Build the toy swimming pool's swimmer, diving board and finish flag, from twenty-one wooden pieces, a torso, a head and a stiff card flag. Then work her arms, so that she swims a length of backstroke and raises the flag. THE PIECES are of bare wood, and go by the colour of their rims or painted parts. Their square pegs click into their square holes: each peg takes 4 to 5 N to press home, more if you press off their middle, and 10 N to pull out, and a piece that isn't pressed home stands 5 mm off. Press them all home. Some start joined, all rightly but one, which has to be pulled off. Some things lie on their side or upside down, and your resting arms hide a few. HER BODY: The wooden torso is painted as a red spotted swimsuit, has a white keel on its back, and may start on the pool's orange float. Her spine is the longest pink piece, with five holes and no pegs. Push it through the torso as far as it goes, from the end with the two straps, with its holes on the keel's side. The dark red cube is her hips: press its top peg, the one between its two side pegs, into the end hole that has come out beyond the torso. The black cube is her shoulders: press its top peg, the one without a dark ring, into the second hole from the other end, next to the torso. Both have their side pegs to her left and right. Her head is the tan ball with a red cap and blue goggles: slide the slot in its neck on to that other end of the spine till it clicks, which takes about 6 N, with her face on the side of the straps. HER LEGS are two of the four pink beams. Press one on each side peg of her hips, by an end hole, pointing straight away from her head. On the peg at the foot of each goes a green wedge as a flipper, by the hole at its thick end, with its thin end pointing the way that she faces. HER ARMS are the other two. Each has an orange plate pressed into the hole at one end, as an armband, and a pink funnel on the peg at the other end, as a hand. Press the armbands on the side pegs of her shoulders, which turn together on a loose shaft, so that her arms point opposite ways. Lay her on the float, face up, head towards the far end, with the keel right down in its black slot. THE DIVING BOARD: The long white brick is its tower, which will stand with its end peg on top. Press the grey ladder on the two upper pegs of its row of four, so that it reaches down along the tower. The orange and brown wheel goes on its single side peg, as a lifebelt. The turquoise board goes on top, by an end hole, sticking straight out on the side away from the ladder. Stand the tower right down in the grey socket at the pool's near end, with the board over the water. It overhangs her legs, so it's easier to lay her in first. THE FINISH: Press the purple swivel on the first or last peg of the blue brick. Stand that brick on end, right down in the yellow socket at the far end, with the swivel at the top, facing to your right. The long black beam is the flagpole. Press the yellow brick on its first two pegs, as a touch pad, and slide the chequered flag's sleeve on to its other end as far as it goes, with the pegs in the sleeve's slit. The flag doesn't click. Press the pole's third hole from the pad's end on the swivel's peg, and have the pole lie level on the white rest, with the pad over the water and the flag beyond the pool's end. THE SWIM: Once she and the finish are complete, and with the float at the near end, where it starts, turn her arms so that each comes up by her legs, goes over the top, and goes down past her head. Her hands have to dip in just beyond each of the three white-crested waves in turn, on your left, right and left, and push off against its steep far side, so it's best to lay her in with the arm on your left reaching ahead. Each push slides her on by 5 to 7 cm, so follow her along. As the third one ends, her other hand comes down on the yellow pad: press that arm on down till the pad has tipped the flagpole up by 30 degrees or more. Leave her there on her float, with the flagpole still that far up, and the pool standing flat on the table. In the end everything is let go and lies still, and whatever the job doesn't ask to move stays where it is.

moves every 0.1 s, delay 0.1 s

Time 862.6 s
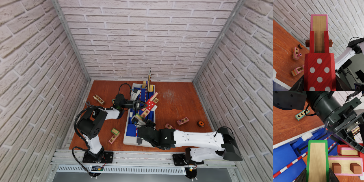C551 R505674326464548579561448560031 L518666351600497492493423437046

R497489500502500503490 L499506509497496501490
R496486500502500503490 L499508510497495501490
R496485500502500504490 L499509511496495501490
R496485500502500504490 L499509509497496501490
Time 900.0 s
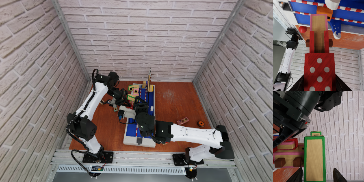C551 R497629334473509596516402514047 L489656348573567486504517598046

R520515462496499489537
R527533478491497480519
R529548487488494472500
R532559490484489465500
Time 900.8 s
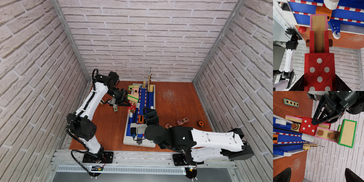C551 R511645320461543581480410538084 L489656348573567486504516599046

R539574484478479457500
R540572482477478457500
R541570481477477457500
R541568480477476458500
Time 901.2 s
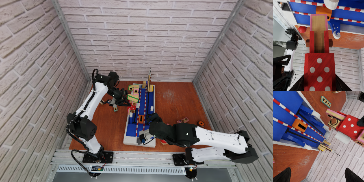C551 R521662317467571562447431550084 L489656348573567486504516599046

R543568479476475458500
R545566478476475458500
R545564477475475459500
R546565476474474458500
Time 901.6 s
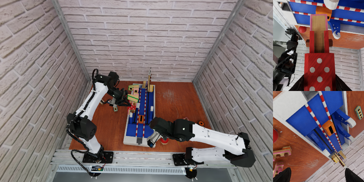C551 R531678314481589541422461549084 L489656348573567486504516599046

R548563476474474458500
R546556477475476461500
R544548478477478465500
R539538481480482470500
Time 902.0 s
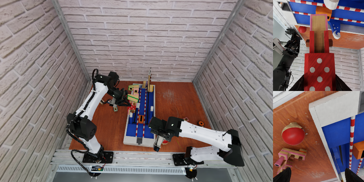C551 R539695311503598520407495537084 L489656348573567486504516599046

R536531483483485474500
R533525484486488478500
R531522486487490480500
R528519488489492483500
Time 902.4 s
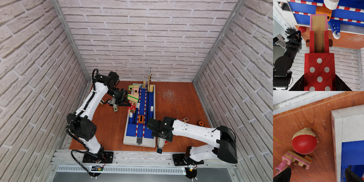C551 R543702309513598512404510527084 L489656348573567486504516599046

R524517490491494485500
R522515490492495487500
R521513490493496488500
R521512490493496488500
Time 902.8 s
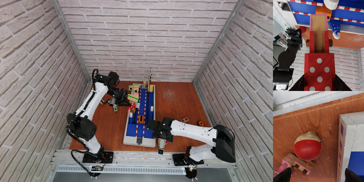C551 R544706309515598511404512525084 L489656348573567486504516599046

R521511490493496488500
R521509491493497488500
R521507491493497487500
R521506490493497487500
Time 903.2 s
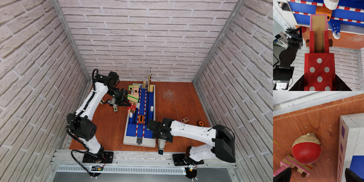C551 R544707309515598511404512525084 L489656348573567486504516599046

R521506490493497487500
R521505490493497487500
R522505490493497487500
R522505490493497487500
R522505489493497487500
R522505490493497487500
R522505490493497487500
R522505489493497487500
R522505489493497487500
R522505490493497487500
R522505489493497487500
R522505489493497487500
R522505490493497487500
R522505489493497487500
R522505489493497487500
R522505489493497487500
R522505490493497487500
R522505490493497487500
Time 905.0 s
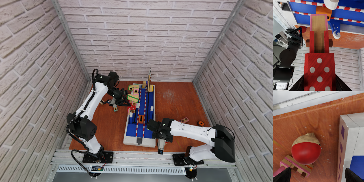C551 R544707309515598510404512524084 L489656348573567486504516599046

R521504490494497488500
R521503490494497489500
R521503490494497489500
R520502490494498489500
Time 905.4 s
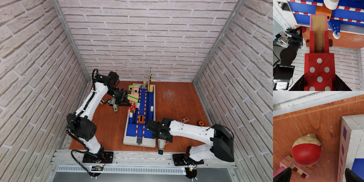C551 R545708309516598510404514524084 L489656348573567486504516599046

R520502491494498489500
R519502491494498489500
R519502491494498489500
R519502491494498489500
R519501491495498489500
R519501491495498490500
R518500491495498491500
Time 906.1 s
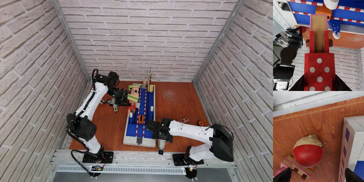C551 R545708308518598509404516523084 L489656348573567486504516599046

R517500492495498491500
R517500492496498491500
R516500492496499492500
R516500492496499492500
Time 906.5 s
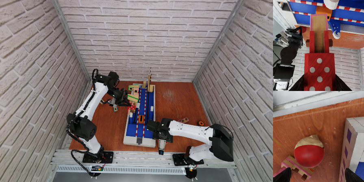C551 R546708308518598509404516523084 L489656348573567486504516599046

R516500492496499492500
R516500492496499492500
R516500492496499492500
R515500493496499492500
R512500495497499494500
R508500497498499496500
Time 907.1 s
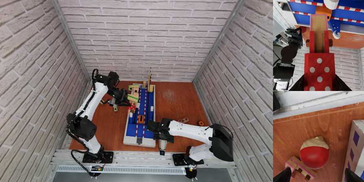C551 R548708307523597506405521522084 L489656348573567486504516599046

R505500498499499497500
R504500498
R504500499
R503500499
R505509500499501498500
R506516500498502498500
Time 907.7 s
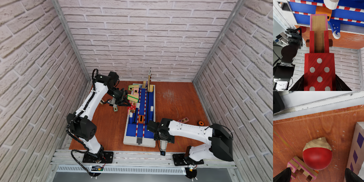C551 R549709306524597506405522521084 L489656348573567486504516599046

R506520501498503498500
R501515502
R497512503
R497511503
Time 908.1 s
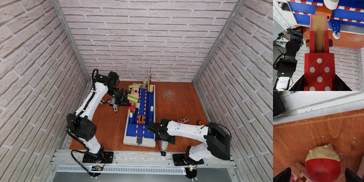C551 R552714306527596503406526523084 L489656348573567486504516599046

R498512502
R498512502
R497511503
R497510503
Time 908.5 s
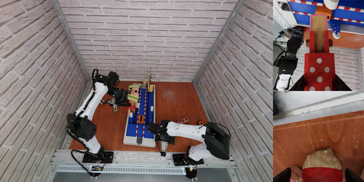C551 R552717306527596503406526523084 L489656348573567486504516599046

R498510503
R498507502
R497504502
R497502502
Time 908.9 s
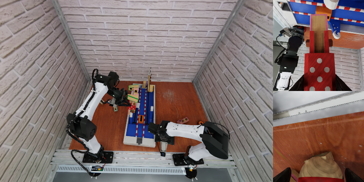C551 R552719306527596503406525524084 L489656348573567486504516599046

R497502502
R498502502
R498501501
R498501501
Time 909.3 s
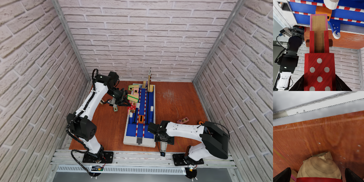C551 R552719306526596503406525524084 L489656348573567486504516599046

R498501501
R498501501
R498501501
R498501501
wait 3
R499500501500500501460
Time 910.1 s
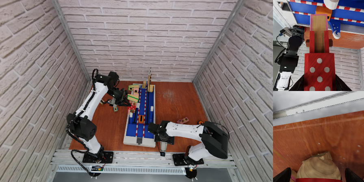C551 R552719306526596503406525523084 L489656348573567486504516599046

R499500501500500501460
R500500501500500500460
R501500500500500500460
R501500500500500500460
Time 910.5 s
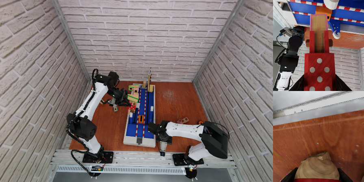C551 R552720307526597503406524523059 L489656348573567486504516599046

R501500500500500500460
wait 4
R500484500 L504496497507502497490
R500468500 L508491494515504494490
R492458503497505506490 L512489490524506491490
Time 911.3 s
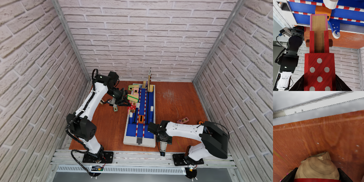C551 R552718307526596503406525523059 L489655348574566489505511599046

R484454506495510512490 L516489488530508488490
R478460510491515519490 L520492490534509486490
R474466511488517523490 L522493495536509484490
R469468515488517528490 L524494499538510483490
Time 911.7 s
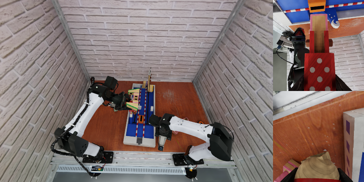C551 R546707312510599495408511537059 L492653339580560501512482598046

R464466520490517532490 L525492502540510482490
R461462527493515535490 L525491502541511482490
R459458534495515538490 L526490502543511481490
R461452542499513540490 L526489501544510481490
